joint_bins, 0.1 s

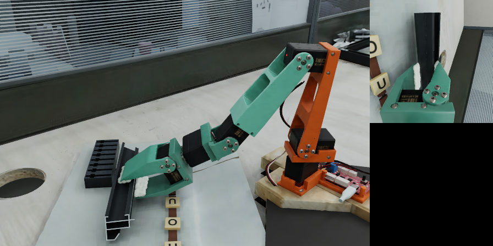R joints -14 -10 59 -27 7, 204 56 55, 87 20 -46, 44 12 89, 18. Camera 53 400 298, 21 -88 -42, -97 -23 -1

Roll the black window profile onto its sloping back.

127 142 127 111 128 0
